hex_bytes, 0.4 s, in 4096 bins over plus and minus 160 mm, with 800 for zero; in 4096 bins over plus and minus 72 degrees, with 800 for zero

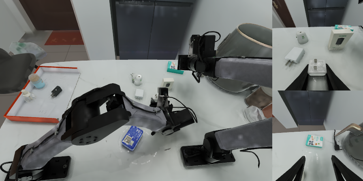R 270 415 505, 12 59 80, 99 -9 -8, 68. L 120 535 353, -10 35 93, 100 3 9, 39. Camera 563, 3 79 61, 100 -4 0

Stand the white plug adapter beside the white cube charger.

8008008008008008004487FE8037FE805807806403
